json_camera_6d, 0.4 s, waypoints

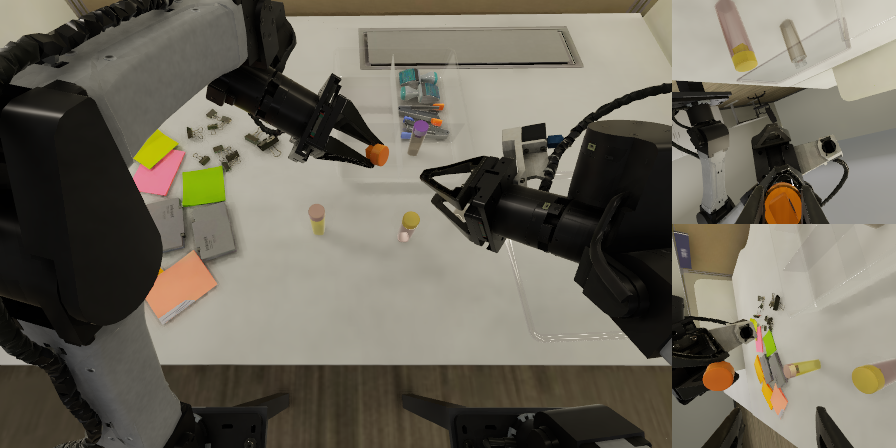R 126 -44 422, -66 -33 68, 47 52 71, 48. L 43 -91 426, 87 41 28, 42 -91 5, 25. Camera 541, -1 -41 -91
{"right": {"position": [0.126, -0.044, 0.422], "rotation": [0.587, -0.787, 0.192, 0.471, 0.524, 0.710], "gripper": 0.048}, "left": {"position": [0.043, -0.091, 0.426], "rotation": [-0.271, -0.075, 0.960, 0.418, -0.907, 0.046], "gripper": 0.025}}

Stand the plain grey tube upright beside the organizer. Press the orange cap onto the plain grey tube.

{"right": {"position": [0.094, -0.060, 0.395], "rotation": [0.560, -0.828, -0.040, 0.442, 0.257, 0.860], "gripper": 0.049}, "left": {"position": [0.043, -0.091, 0.426], "rotation": [-0.270, -0.077, 0.960, 0.418, -0.907, 0.045], "gripper": 0.000}}
